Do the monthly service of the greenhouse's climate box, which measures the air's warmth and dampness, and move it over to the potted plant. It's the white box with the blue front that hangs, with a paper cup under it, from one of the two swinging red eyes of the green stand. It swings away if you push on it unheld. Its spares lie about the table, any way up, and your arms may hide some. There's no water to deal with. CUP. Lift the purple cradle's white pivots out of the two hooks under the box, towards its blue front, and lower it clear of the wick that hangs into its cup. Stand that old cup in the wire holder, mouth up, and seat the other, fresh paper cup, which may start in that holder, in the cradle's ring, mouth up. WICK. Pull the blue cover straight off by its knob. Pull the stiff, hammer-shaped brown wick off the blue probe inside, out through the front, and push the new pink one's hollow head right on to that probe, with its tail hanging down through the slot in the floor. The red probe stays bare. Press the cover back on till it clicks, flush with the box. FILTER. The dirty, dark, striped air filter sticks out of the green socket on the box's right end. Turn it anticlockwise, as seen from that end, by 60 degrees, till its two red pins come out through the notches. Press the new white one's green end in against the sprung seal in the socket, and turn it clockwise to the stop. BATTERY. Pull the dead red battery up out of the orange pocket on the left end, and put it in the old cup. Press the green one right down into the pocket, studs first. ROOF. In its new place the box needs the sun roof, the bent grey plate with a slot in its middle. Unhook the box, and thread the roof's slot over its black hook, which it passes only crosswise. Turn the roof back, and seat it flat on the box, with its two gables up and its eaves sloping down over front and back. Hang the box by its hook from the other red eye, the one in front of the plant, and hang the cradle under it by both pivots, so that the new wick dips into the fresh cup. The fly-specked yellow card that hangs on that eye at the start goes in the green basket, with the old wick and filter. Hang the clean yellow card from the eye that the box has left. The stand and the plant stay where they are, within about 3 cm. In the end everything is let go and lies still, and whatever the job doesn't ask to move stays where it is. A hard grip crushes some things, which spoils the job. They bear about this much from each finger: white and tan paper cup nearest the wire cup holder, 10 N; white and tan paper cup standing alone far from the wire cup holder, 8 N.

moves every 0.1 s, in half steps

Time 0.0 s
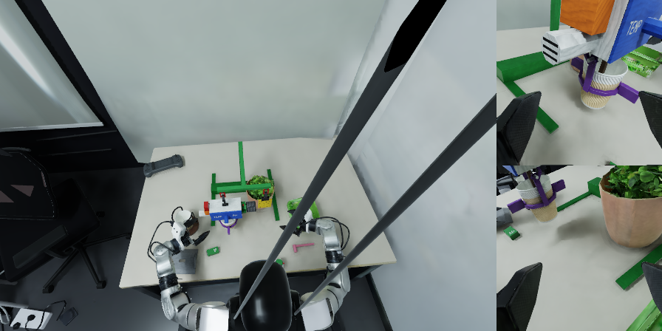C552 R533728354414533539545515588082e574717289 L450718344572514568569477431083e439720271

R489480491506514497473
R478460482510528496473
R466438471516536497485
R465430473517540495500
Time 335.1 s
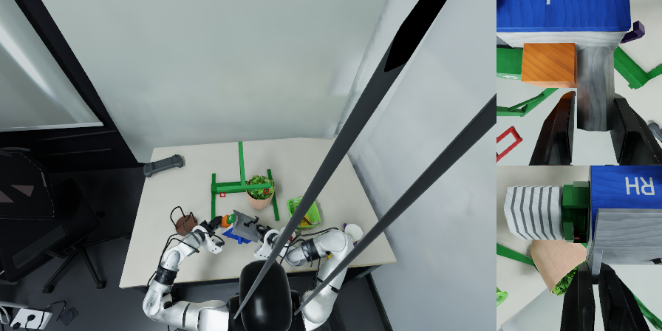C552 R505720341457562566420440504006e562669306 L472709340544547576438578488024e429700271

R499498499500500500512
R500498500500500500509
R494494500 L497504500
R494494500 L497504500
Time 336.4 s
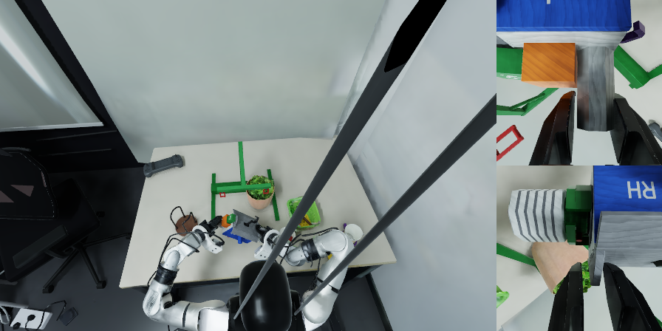C552 R505720340457563565420441504015e563669305 L473709340544546577438578489024e429700271

R535456458495506507500
R541466468489516518500 L497504500
R534490493485522525500 L494506500
R532508514481528530517 L497504500
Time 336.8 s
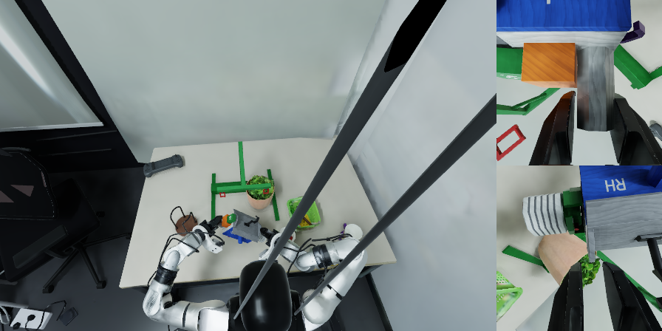C552 R510715335454562564428432513019e571668299 L473708340545546577439578489024e429700271

R537506523484532530517 L497504500
R545508526487534533510
R551512527488536532500
R557516527490536533500
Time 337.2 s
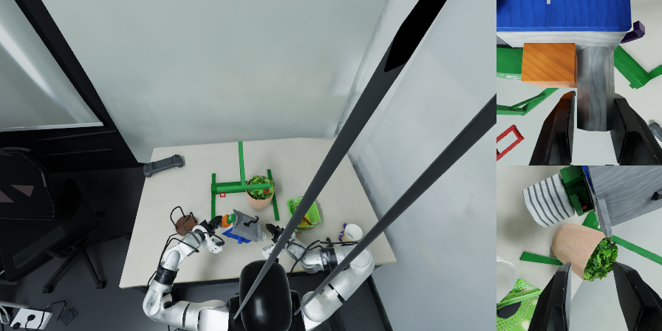C552 R516717339453558567446421530032e577673295 L472709340544546577438578489024e429700271

R554518524491534532500
R556520520493534534500
R554520516493532534500
R557522513491532535500
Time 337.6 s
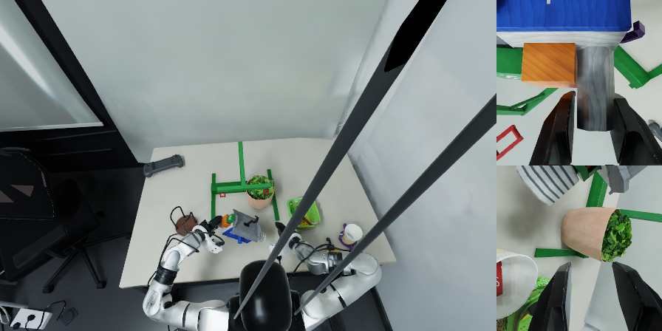C552 R525720342455551573470414542032e582677290 L472709340544547577438578488024e429700271

R557524513491532535500
R558526510491530535500
R559528506491530535500
R565528503490532533500
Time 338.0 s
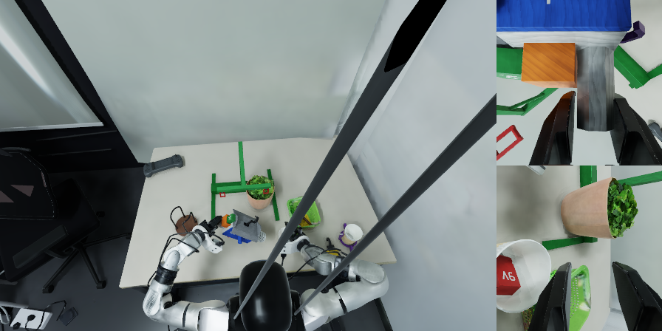C552 R534723343457544578497412548032e585679284 L472709340544547577438578488024e429700271

R568532501488534532500
R572532499486534532500
R575534497486534532500
R582534496486534532500
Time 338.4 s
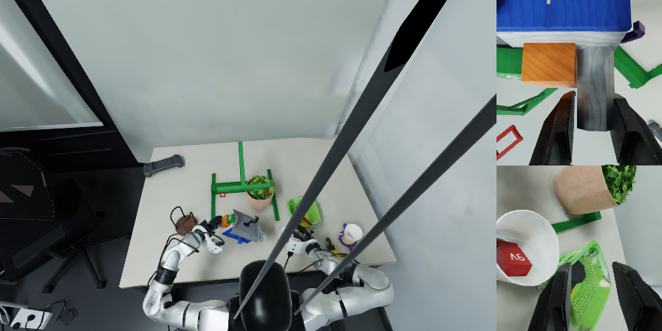C552 R545727343462541583522417551032e587679279 L472709340544547577438578488024e429700271

R582536493486534532500
R588534490486534532500
R591532488487534533500
R597530485487534533500
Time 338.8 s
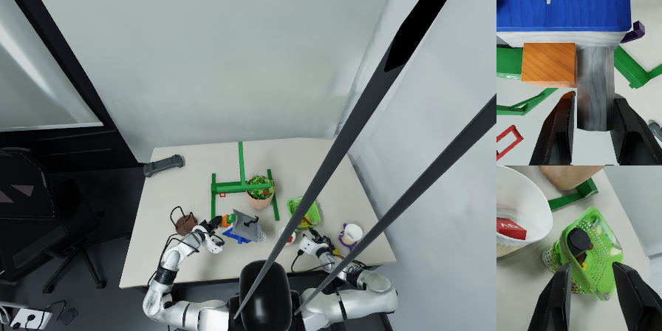C552 R558731342469539586547427550032e587679275 L472709340544547577438578488024e429700271

R599528481487534533500
R574522484490526522500
R575520481490524522500
R582522477490524525500
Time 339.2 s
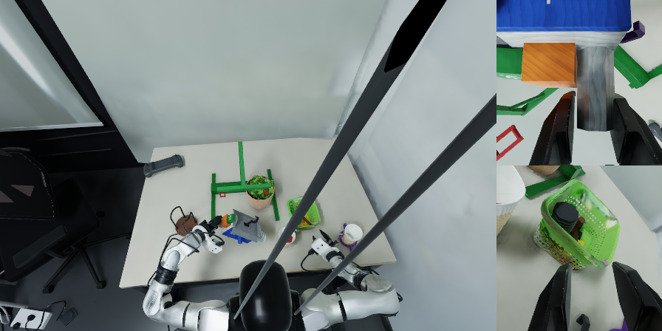C552 R569734340473538589564438546032e588679274 L472709340544547577438578488024e429700271

R578522478491522519500
R579520477493524522500
R583522473493524525500
R578522473493524522500
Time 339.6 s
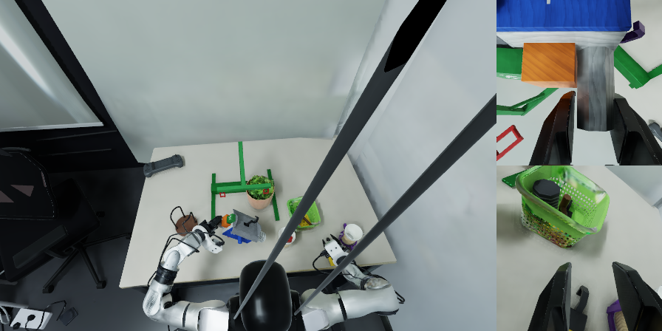C552 R580737337477537590578451540032e588682275 L472709340544547577438578488024e429700271

R583518473496524522500
R587522468496526525500
R585524469496526522500
R578516476499522517500
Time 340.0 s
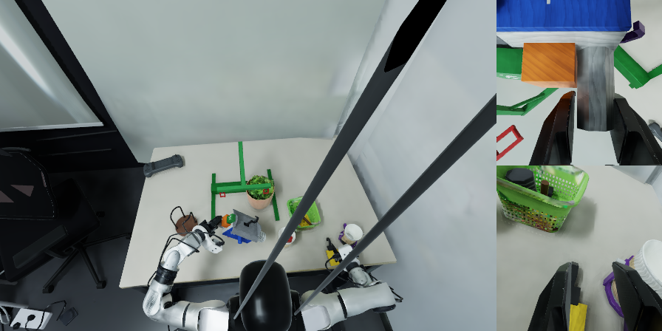C552 R590740334480534592589467532032e589687276 L472709340544547577438578488024e429700271

R568516477498520513500
R565520476497520511500e505524485
R561518478497520511500e504522480
R555516483498518513500
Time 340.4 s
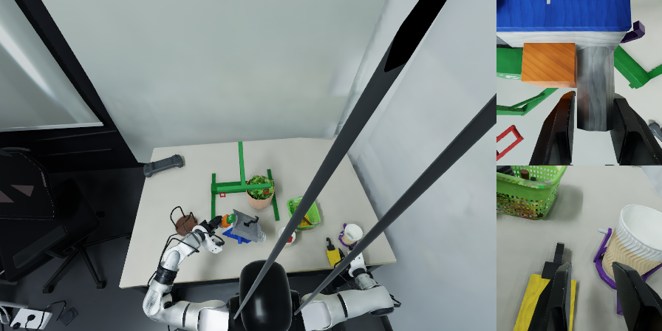C552 R597744330485533593594477524032e589692274 L472709340544547577438578488024e429700271

R550516490499516511500
R552520486497518511500
R547520490497518511500
R544518495498516513500
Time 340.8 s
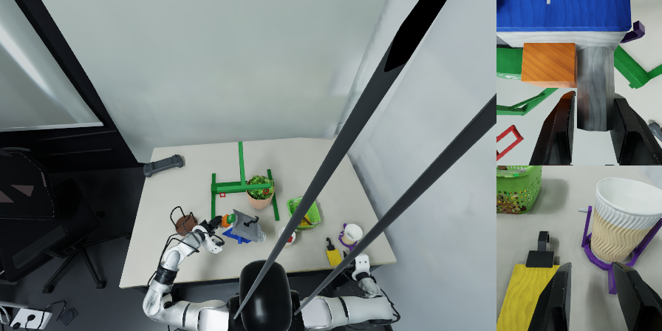C552 R603749328490533594598487515032e590697269 L472709340544547577438578488024e429700271

R531512496498512507500
R532512493496512504500
R530516489493510504500
R532524482490510507500
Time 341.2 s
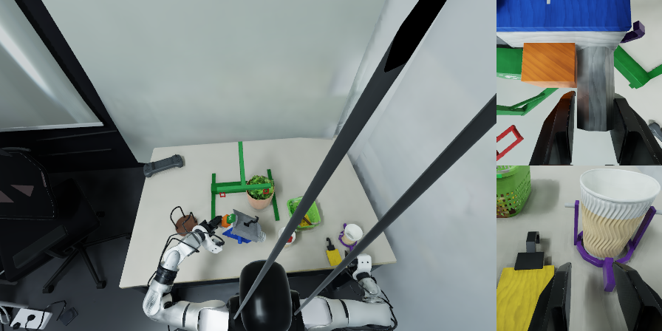C552 R605751328493532595599492510032e589700267 L472709340544547577438578488024e429700271

R528518483491508502500
R526514487491508502500
R525516483491508502500
R526520482491510505500
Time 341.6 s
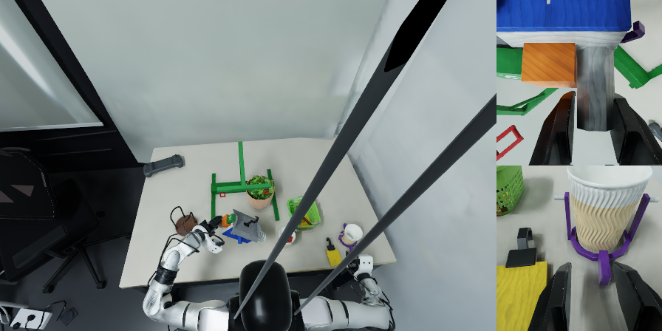C552 R607753328495532594600496507032e589702266 L472709340544547577438578488024e429700271

R528520480491510505500
R525518483491508502500
R522514483492506500500
R518510484493504498500e499502484
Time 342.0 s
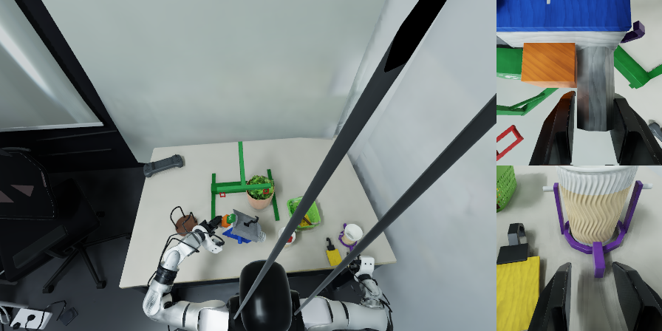C552 R609755328497533594600499504032e588704265 L472709340544547577438578488024e429700271

R516506485493504498500e501500486
R515504487494502497500
R515502489494502497500
R515504487494502497500
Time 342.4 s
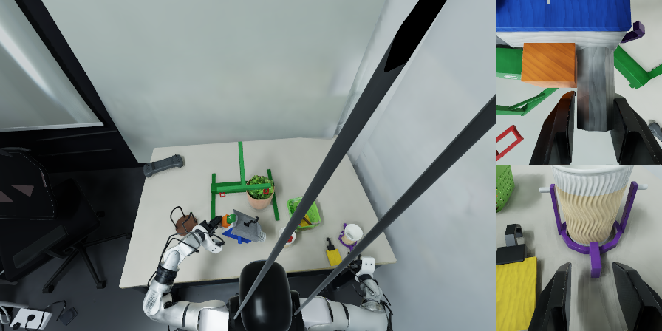C552 R609754327497533594600499503032e588704264 L472709340544547577438578488024e429700271

R509506486493502498500
R508504490
R504502496
hold
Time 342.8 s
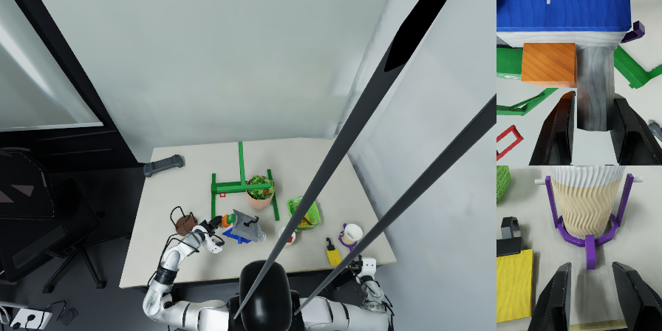C552 R610755326498536593600499503032e588704263 L472709340544547577438578488024e429700271

hold
hold
hold
R500504508504498499500
R501508516507498499500
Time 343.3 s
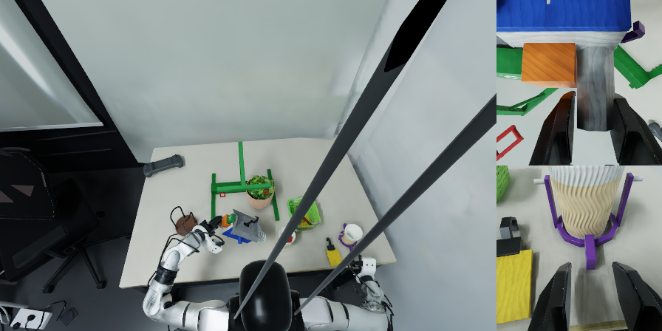C552 R610756327498535594600499503032e588705264 L472709340544547577438578488024e429700271

R500510518509498498500
R501510513
R499508511
R498508513e490522498
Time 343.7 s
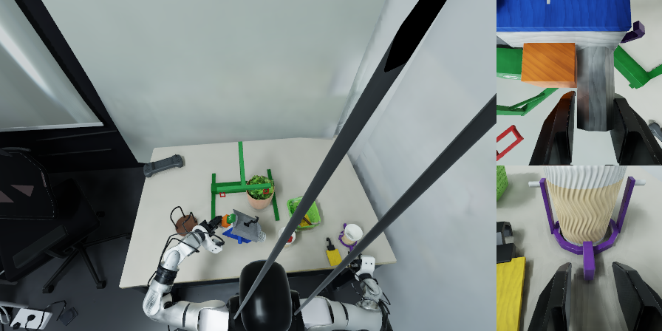C552 R611757330498532595600498503032e586709265 L472709340544547577438578488024e429700271

R495510515501498499500e490524498
R498506518
R502500514
R500500506
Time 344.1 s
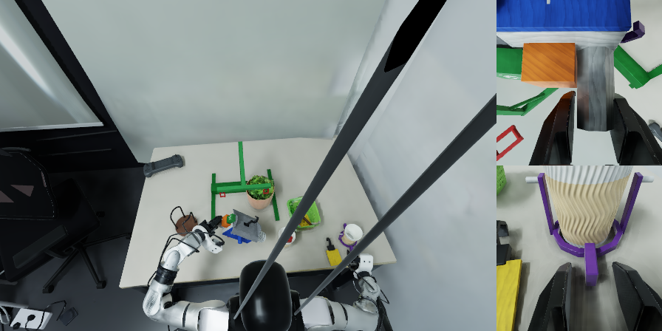C552 R611758331498531595600497503032e585712266 L472709340544547577438578488024e429700271

R497500503500500500468
R497500503501500501468
R496500504501498501481
R497500503501498501492
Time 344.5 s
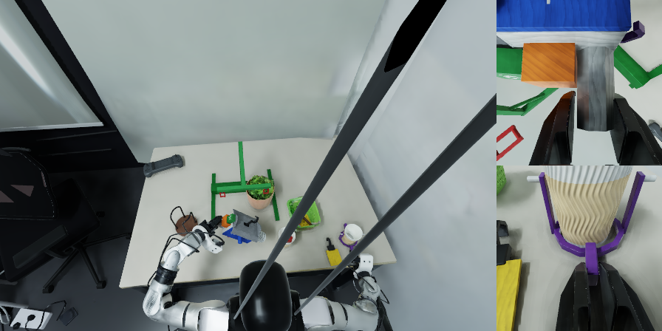C552 R611758331498531595600497504009e585712266 L472709340544547577438578488024e429700271

R497500503500500500492
R497500503500500500492
R497500503
hold
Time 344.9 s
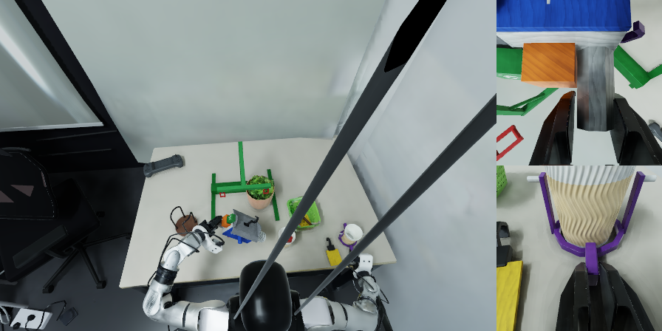C552 R610758332497531595600497504009e585712266 L472709340544547577438578488024e429700271

hold
hold
hold
R500474500 L500502503499490487490
R500448500 L500502508498480477490
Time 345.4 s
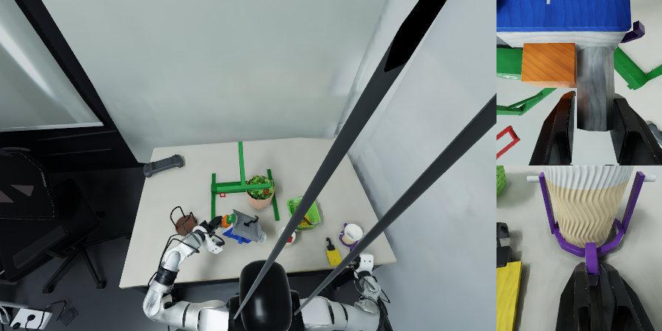C552 R611756331498533594600496504009e586709265 L473710340544546577441580486024e430702271

R496426501 L498500513500472470490
R492420510506500503492 L498494515502470469490
R481416509506498503492 L496498514502470469490
R471414510506496503492e508422485 L494498514500470470490
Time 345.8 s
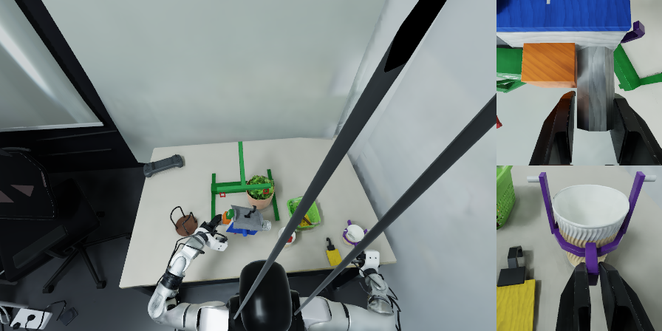C552 R611744330497535594600495505009e590695262 L473710343538539584461589476024e431708270

R473438511508496503492e502454485 L495498510502480482490
R452446516508490503492 L495498507501484486490
R434448516508484500492 L500502506501486486490
R420450507504480502492 L501502507500484482490
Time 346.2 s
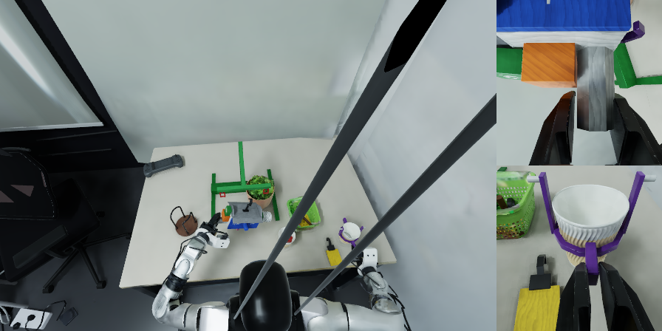C552 R603737329491536593599494512009e590685262 L473709345533535588474593473024e433712270

R440458511508486503492e495464507 L501502504501488489490
R439462507506490513492e494466505 L501502504499486487490
R431464498505490520492 L501502504501484486490
R412456507504482526492 L501502507500482482490
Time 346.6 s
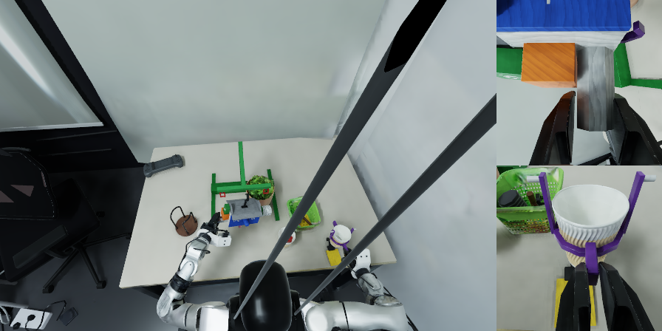C552 R593735326483540590598502517009e589678263 L472710346527534590486594469024e435715271

R410440514513482529492 L501500507502482482490
R411444503507480529492 L501500507501480480490
R421458490500482527492e494496446 L503498506502482482490
R424454490502480520492e493498450 L503496506502482485490
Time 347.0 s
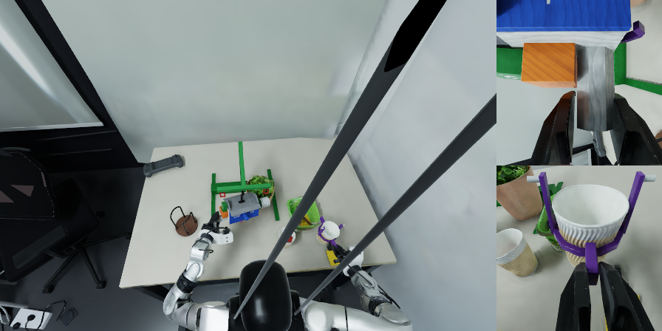C552 R579727326469534589595517526009e588676255 L472710348520532593501594467024e438719272

R424452490503478516492 L504496507502484485490
R420450489506474513492 L504496507502484485490
R439460493505480509492 L504496504503490489490
R441462500514486506492 L506496503503488489490
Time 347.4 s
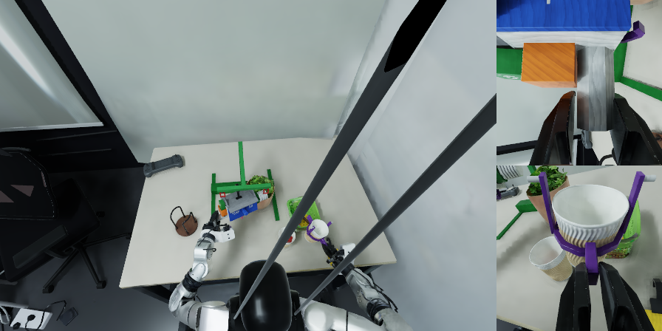C552 R568721325456530585590523538009e587675251 L471711350514531594514593467024e442722274

R433462504519488507492 L507494505504488486490
R422458506525488507492 L507494505504484483490
R440470503518492505492e504516499 L506492503505490490490
R442470504521496505492e505520506 L507492502504496496490
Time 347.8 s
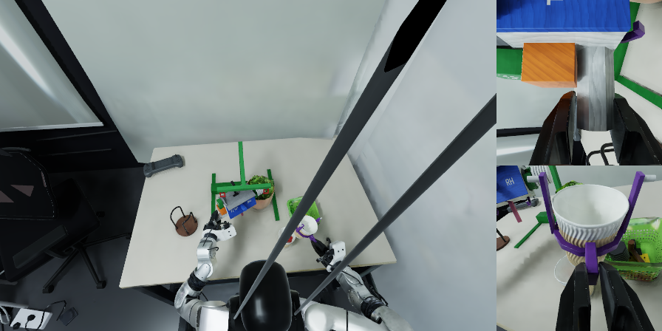C552 R557715327450519585586520546009e588677253 L471711351508531595525591468024e445724276

R437468505524500508492 L508490500
R423466505528498510492 L510488499
R448472502519500509492 L510490499
R455466498521506505492 L510490499
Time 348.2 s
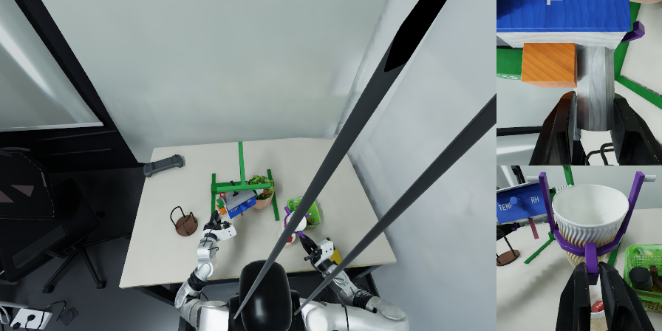C552 R546710329449506586586515550009e589680260 L471711351508530595525592469024e445725276

R455456503527516503492 L509490498
R453456499524510503492 L507492499
R466494495512514492492 L504496499
R476530500502522482492
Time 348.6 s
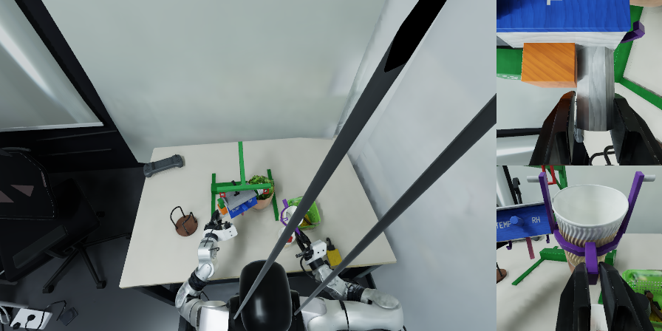C552 R540703332458492590590504543009e590685266 L472710351509529595524592470024e445725277

R450544502498508474492
R444578494482498471492
R457566491480492478492
R457560488481488485492
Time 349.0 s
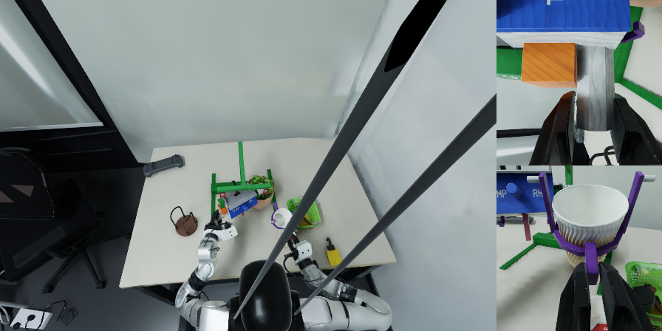C552 R533712333458503591591494542009e589699267 L472709351509529595524592470024e445725277

R451560488479484489492
R457544491483486493492
R458552489479486492492
R452558489476486492492
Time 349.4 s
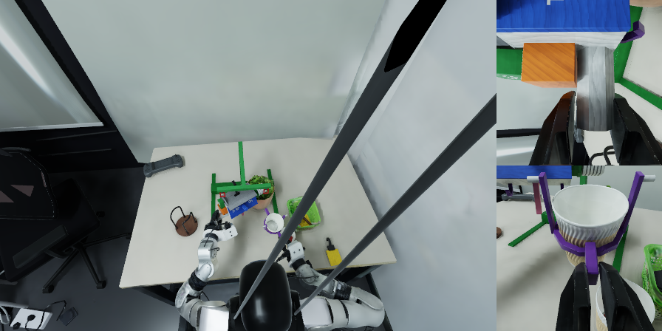C552 R526722332453516587587493548009e588705270 L472710351509529595524592470024e445725276

R457546491482486495492
R457550491479486492492
R451554493479486492492
R455540492483488496492
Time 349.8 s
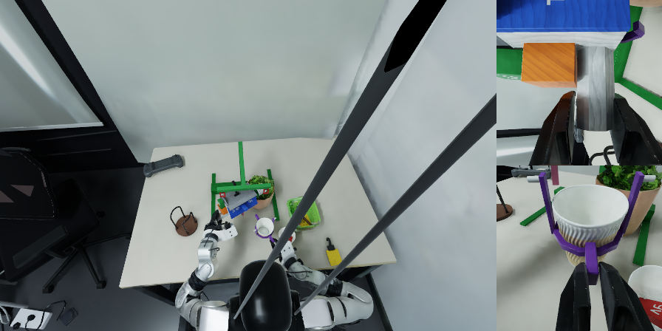C552 R519731332448528581583495555009e584712275 L472710351509529595524592470024e445725276

R454528506489490497492e472526541
R447514521493494498492e463526552
R454506517496494501492
R461508514
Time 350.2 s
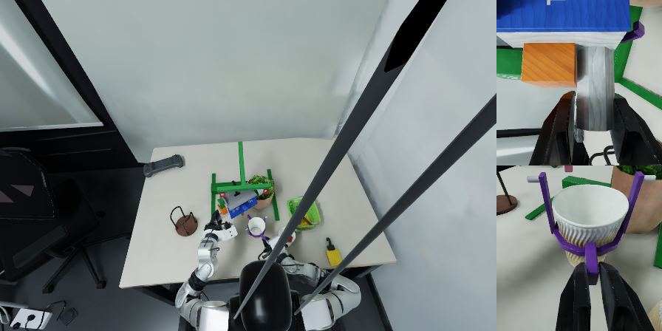C552 R512735336447533578582496558009e578716283 L472710351509529595524592470024e445725276

R465498518
R458490525
R472492514
R474492510
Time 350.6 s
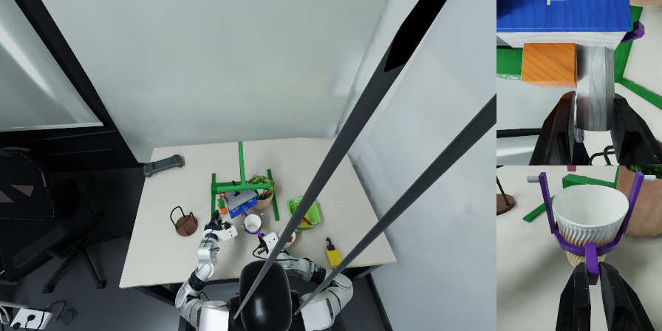C552 R508736339447534578582495558009e574718287 L472710351509529595524592470024e445725276

R474488510
R470484511504496504492
R475486509
R474486507
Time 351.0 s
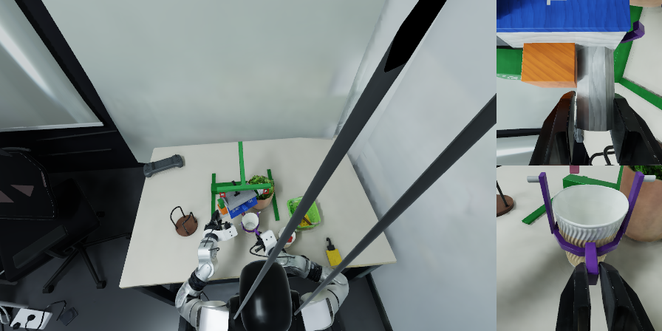C552 R505736342447535577582495558009e572719289 L472710351509529595524592470024e445725276

R475484509 Le508506500
R474482507503498506492 Le508506500
R477484505503498506492
R482484500503496506492 L496502501
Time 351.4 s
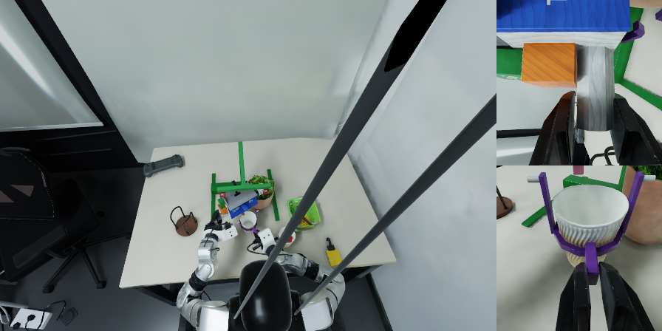C552 R503737343448535578582496557009e569720291 L472709351509528595524592470024e446725276

R486482499504496504492
R486480496504496504492
R486480496504496504492
R486480496504496504492
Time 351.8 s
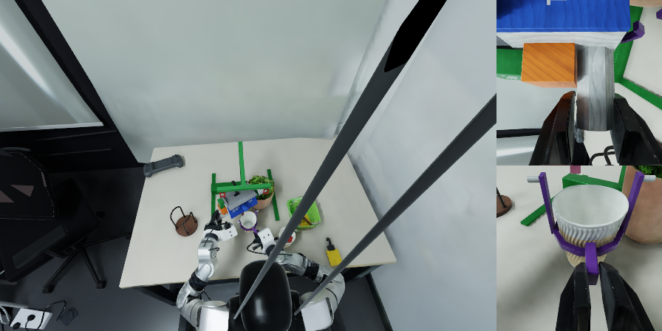C552 R503737344448535578582495557009e569720291 L472710351509529595524592470024e446725276

R486480496505496506492
R489482497504496504492
R492488497
R494492500
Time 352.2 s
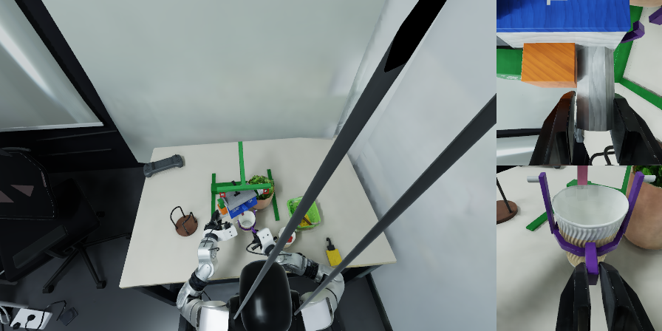C552 R502735343446533577581496558009e569720292 L472710351509529595524592470024e446725276

hold
hold
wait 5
R496482501
R490462504497502497492
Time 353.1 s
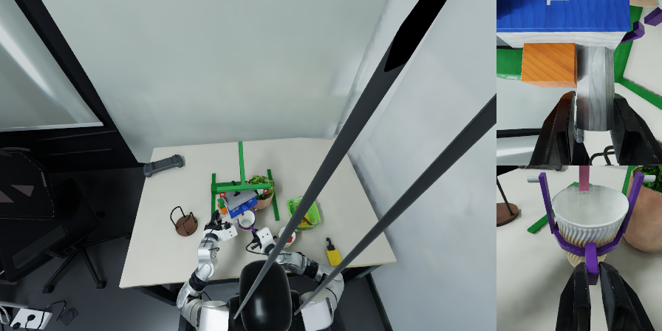C552 R501732344446533577581496558009e568719293 L472710351509529595524592470024e446725276

R486450502
R486452502495502494492
R494474500496502496492
R499490499
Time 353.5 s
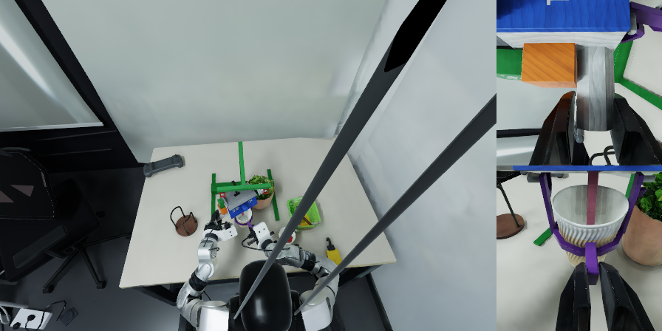C552 R498725344447535577581495558009e565716298 L472710351509529595524592470024e446725276

R503504500
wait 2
R503502503
R503502503
R503502503
hold
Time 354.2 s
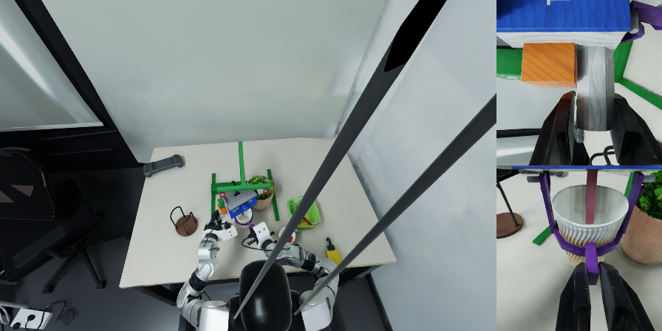C552 R499725344447535577581495558009e565716298 L472710351509529595524592470024e446725276

hold
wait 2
R503502497497498503492
R504502496497494506492
R504502496497494506492
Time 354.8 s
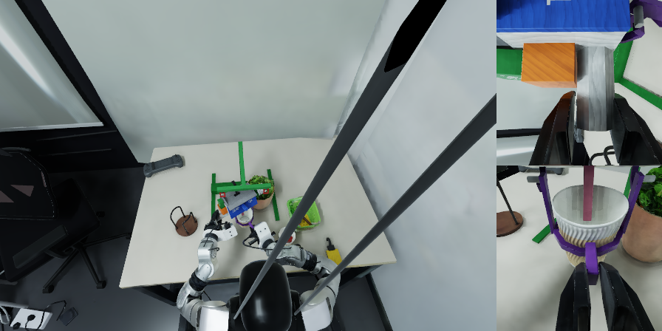C552 R500726344446536576581497559009e566716298 L472710351509529595524592470024e446725276

hold
R497496497
hold
hold
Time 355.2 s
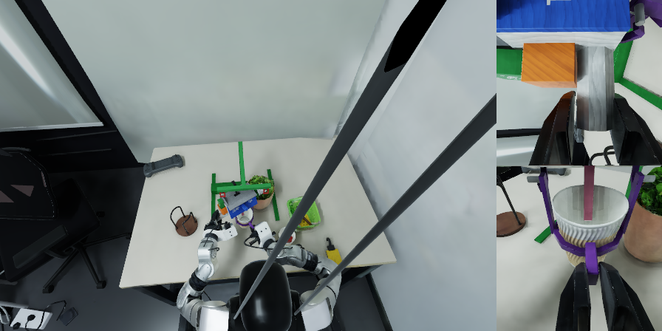C552 R499725344445536575580498560009e567716297 L472710351509529595524592470024e446725276

hold
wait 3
R500496503
R498494504501502501492
R495492507
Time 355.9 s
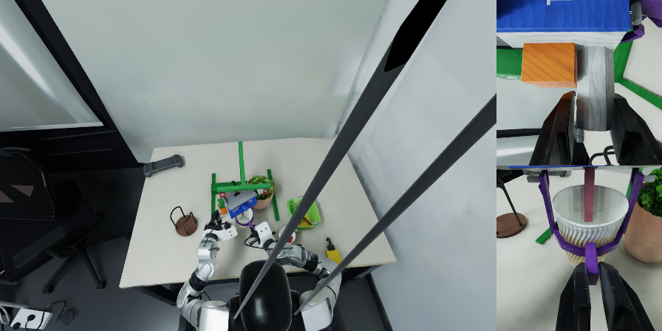C552 R499725344444535575580498560009e567715297 L472710351509529595524592470024e446725276

R495490510
R495492507
R498494504
R494498508
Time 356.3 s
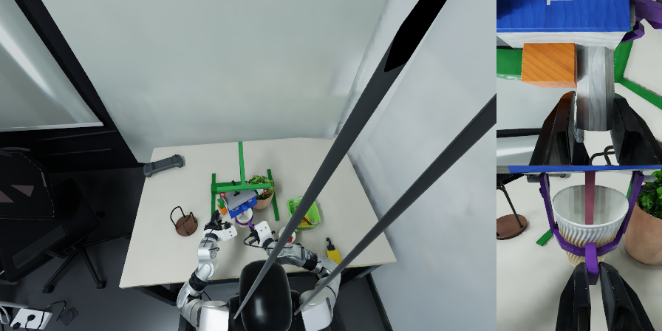C552 R499724344444535575580499560009e566715298 L472710351509529595524592470024e446725276

R491500514
R492500512
R492500512
R491500514
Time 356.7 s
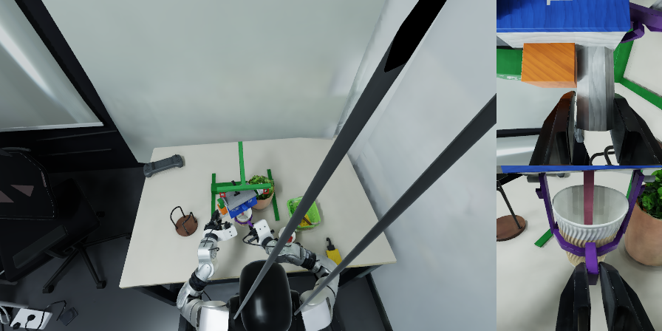C552 R498725346445535576580499559009e565715298 L472709351509528595524592470024e446725276

R491500514
R491500514
R491502514
R491500511
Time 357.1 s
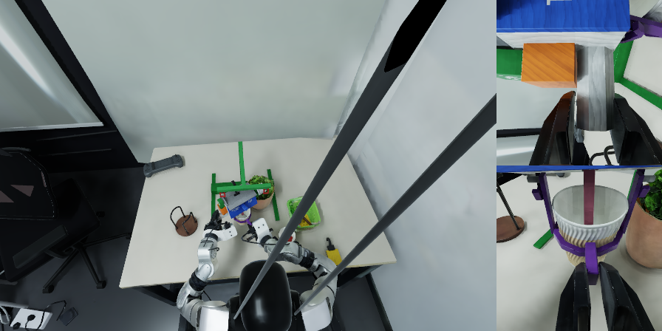C552 R497726348445535575580499559009e564716299 L472710351509529595524592470024e446725276

R494504505
R499506501
R500510497
R502514496
